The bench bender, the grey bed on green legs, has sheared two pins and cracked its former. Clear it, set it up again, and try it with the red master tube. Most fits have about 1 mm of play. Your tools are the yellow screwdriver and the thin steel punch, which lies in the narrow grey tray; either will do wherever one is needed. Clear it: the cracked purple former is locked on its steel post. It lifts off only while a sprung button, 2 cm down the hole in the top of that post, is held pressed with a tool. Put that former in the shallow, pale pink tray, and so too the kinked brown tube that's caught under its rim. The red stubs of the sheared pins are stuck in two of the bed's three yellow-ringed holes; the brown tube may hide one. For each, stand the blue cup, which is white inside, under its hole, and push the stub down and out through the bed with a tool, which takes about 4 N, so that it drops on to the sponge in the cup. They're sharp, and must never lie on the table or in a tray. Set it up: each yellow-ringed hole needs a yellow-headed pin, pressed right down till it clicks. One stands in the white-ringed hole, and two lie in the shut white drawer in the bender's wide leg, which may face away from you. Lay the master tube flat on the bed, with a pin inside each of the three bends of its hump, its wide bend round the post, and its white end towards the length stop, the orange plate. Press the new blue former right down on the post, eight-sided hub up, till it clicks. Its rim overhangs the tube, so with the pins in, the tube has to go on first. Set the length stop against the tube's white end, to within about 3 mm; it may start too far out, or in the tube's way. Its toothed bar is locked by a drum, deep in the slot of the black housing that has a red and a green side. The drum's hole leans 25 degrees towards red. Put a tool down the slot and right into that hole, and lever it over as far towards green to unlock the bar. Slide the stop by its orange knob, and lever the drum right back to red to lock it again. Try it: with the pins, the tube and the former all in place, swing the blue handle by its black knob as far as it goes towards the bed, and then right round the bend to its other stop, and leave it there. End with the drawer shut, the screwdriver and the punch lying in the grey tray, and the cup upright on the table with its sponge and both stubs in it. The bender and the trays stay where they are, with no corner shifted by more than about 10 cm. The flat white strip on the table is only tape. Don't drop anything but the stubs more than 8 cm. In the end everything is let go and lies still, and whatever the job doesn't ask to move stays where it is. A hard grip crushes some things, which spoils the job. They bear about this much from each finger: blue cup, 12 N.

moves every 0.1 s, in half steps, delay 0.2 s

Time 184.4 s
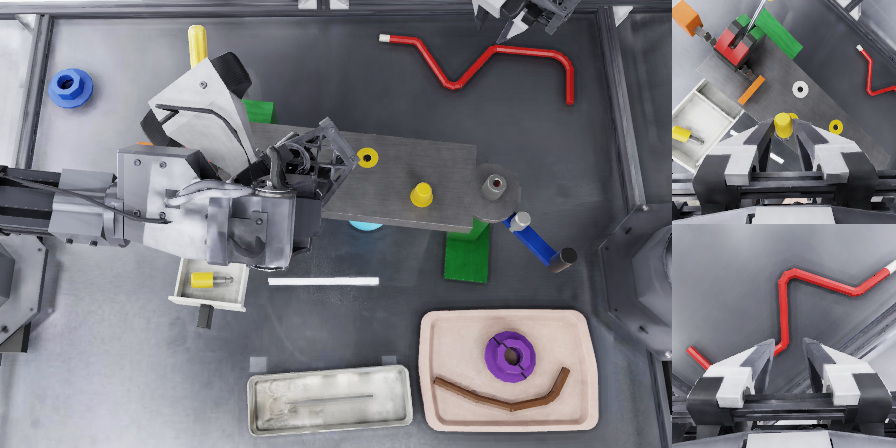C573 R553682372483597483427500568029 L483640309489582556583476551017

L579492537550544534490
L575496534547542531490
L566500529542536526490
L557500524537532522490
L536490511524520510490
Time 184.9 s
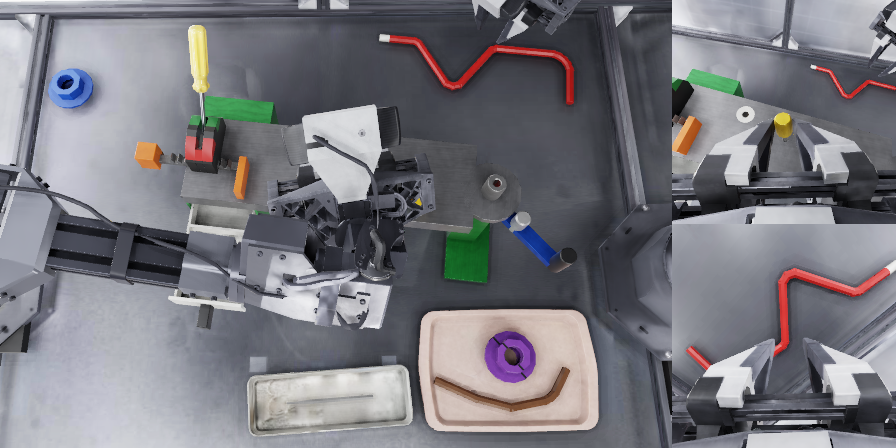C573 R553682372483597483427500568029 L500643318491554584599495514017

L518478501513512500490
L508474496506506495490
L504474495
L502474494
L502476494
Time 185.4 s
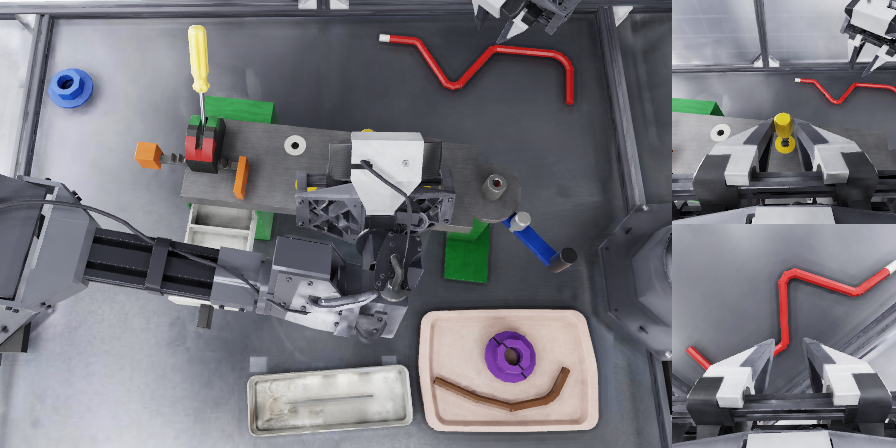C573 R553682372483597483427500568029 L506645320497543590600502502017

L499478496
L499480497
L500482500
L498484499
L499486502
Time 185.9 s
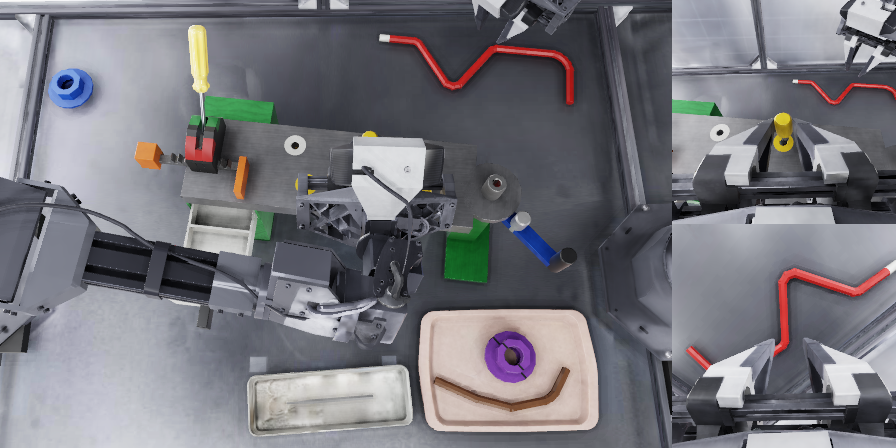C573 R553682372483597483427500568029 L507644320499542591600502501017

L497490501
L500494500
hold
hold
hold
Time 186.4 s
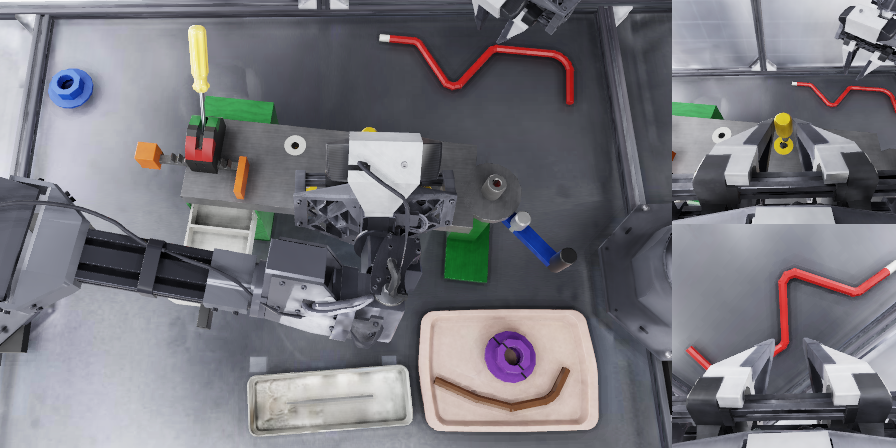C573 R553682372483597483427500568029 L506642320499542591600500501017

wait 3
L499506502
L497514501
L496518505
L494520505
L494516505
L494510505
L496506505
L497504503
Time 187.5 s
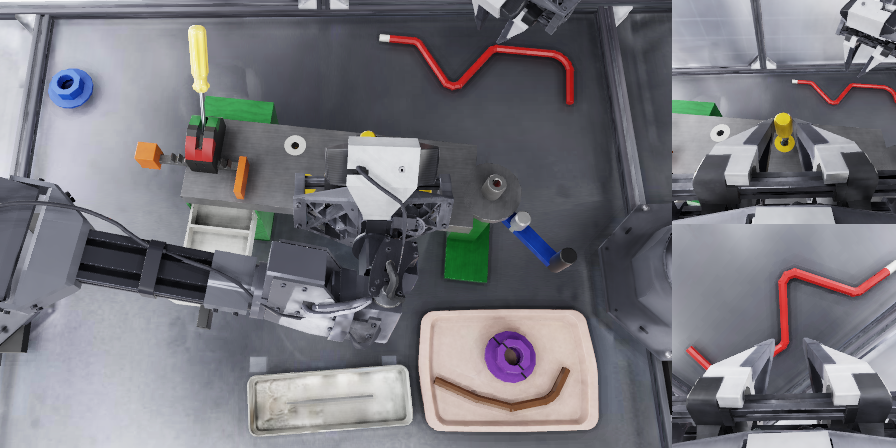C573 R553682372483597483427500568029 L506645320500541591600501500017

L497504503
L496504505
L497504503
hold
hold
hold
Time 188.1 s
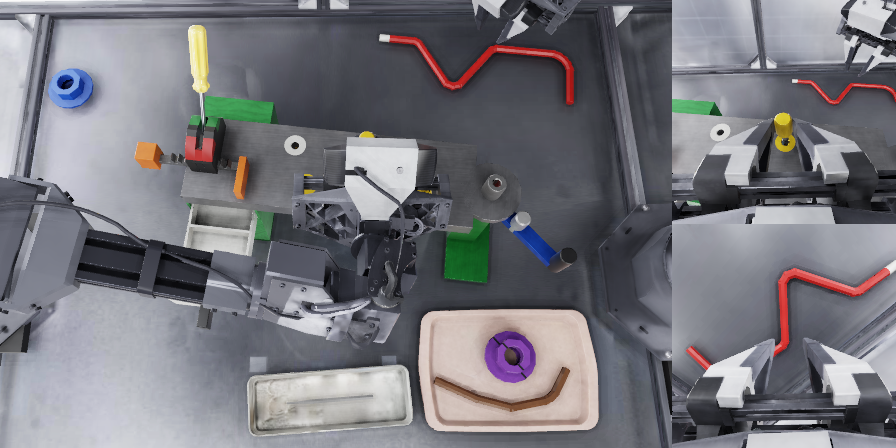C573 R553682372483597483427500568029 L506645320500541591600501500017

L499500502500500500508
hold
hold
hold
hold
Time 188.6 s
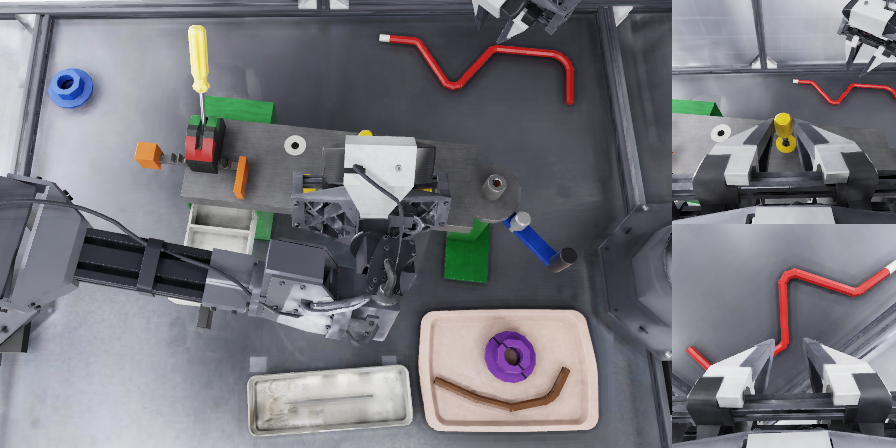C573 R553682372483597483427500568029 L506645320499542591600501500017

L503506499501500503500
L503512499
L502512501
L503518499501500504500
L503526499502500507500
L504524499502500507500
L504532501502500507500
L504534499502500507500
L503532499502500507500
L503538499502500507500
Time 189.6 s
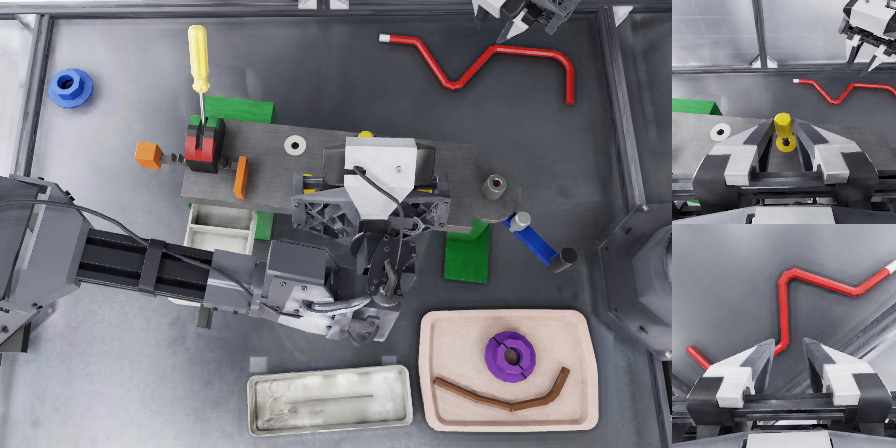C573 R553682372483597483427500568029 L506646320499542591600501501017

L503538499502500507500
L504538499500500506500
L502540501500500506500
L503544499502500507500
L500542500502500507500
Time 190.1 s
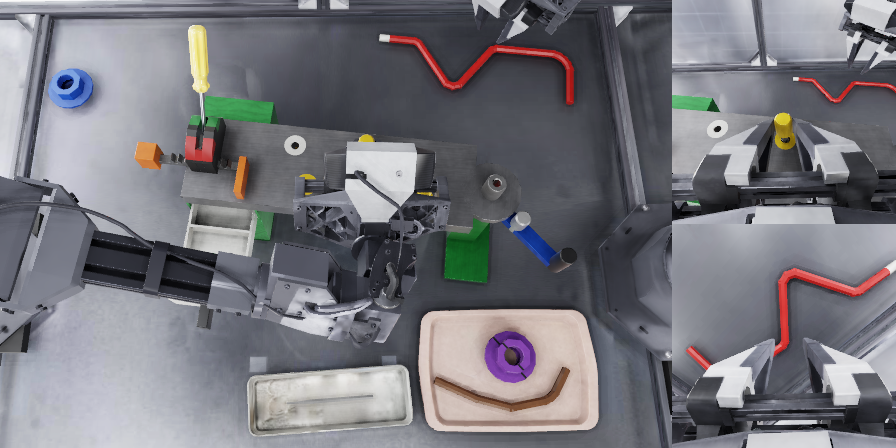C573 R553682372483597483427500568029 L506648320499541591600500501017

L502540501501500509500
L503542499501500509500
L500540500501500509500
L499534502500500506500
L500530500500500506500
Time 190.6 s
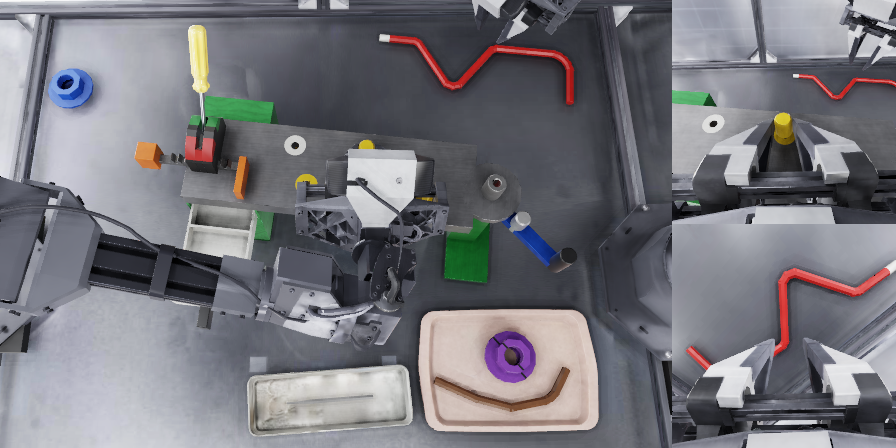C573 R553682372483597483427500568029 L506651320499541591600501501017

L499528502500500506500
L499524502
L499526502500500506500
L500520500
L497518501
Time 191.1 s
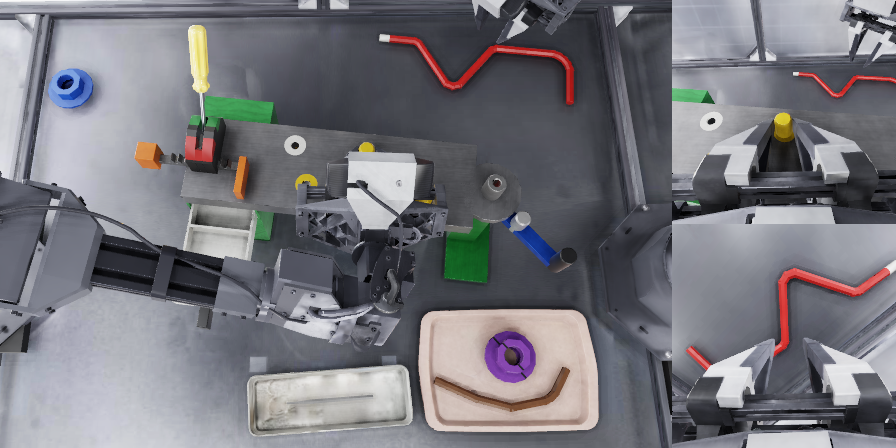C573 R553682372483597483427500568029 L506652320499541591600502500017

L497514501
L498516499
L498516499
L497514501499498504514
L498514499499498504511
L499510502499500502506
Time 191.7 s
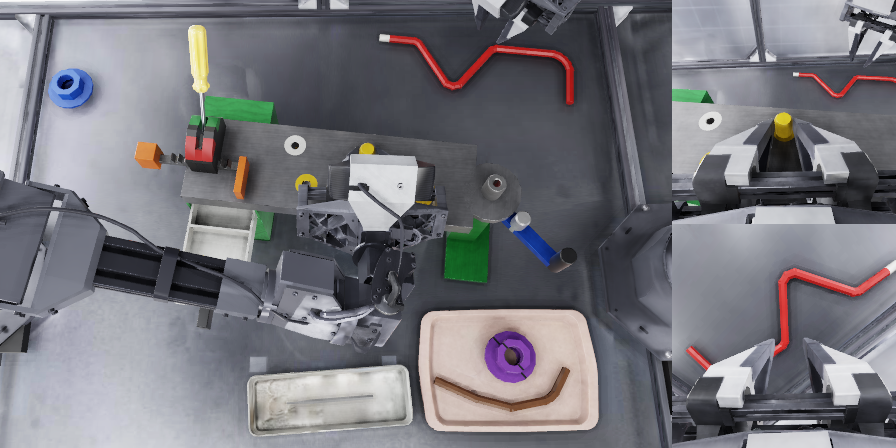C573 R553682372483597483427500568029 L506653320499540591600502500020

L503510499
L502510501
L502508501
L496474480494496498500
L490440464491490495500
L479434458481480486500
L467440456477472478500
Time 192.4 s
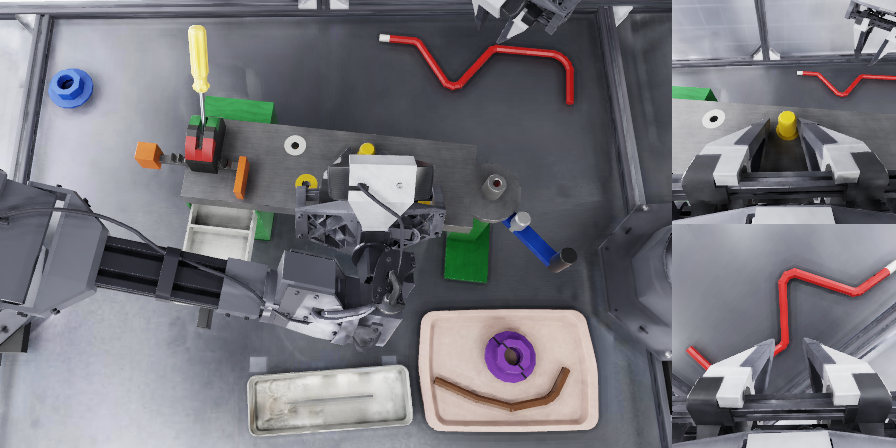C573 R553682372483597483427500568029 L505653320496542591600503503028

L454446461472464475500
L445446460468458469500
L445444460464454462500
L442446463460450459500
L438454462458448460500
